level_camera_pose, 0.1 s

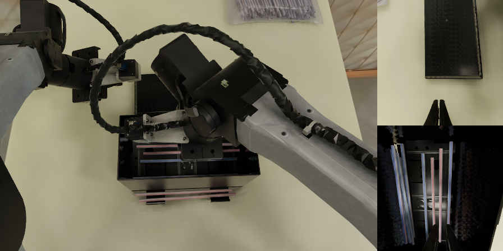R 14 532 190, -18 97 14, -5 -15 99, 13. L -138 585 334, 51 80 30, 3 33 -94, 4. Camera 670, 2 93 37, 100 -2 0
R504633298482597514495485599013 L465646333551580530503533406004

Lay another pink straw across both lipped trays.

R505635296483598512495486599013
